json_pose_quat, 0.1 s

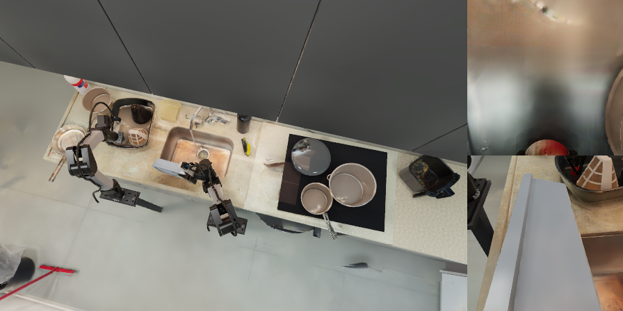R 194 -20 131, 5 93 -36, 100 -7 -5, 51. L 317 422 23, 26 3 -97, 9 -100 0, 29. Camera -70 -366 1477, 29 7 -95, 24 -97 0
{"right": {"position": [0.194, -0.020, 0.131], "rotation": [0.400, -0.613, -0.550, -0.402], "gripper": 0.051}, "left": {"position": [0.317, 0.422, 0.023], "rotation": [0.008, -0.991, -0.045, -0.130], "gripper": 0.029}}

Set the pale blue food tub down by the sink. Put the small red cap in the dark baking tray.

{"right": {"position": [0.188, -0.011, 0.137], "rotation": [0.415, -0.581, -0.570, -0.406], "gripper": 0.009}, "left": {"position": [0.317, 0.422, 0.016], "rotation": [0.003, -0.991, -0.043, -0.130], "gripper": 0.000}}
